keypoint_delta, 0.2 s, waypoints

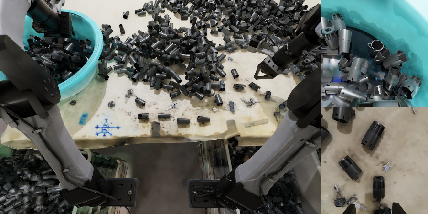R 382 469 356, -10 98 14, 77 -1 63, 43. L -352 388 477, -9 88 46, 100 9 4, 39. Camera 563, -1 91 42, 100 1 0

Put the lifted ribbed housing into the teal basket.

R512525497497500486505504491 L482509503451501491529507492
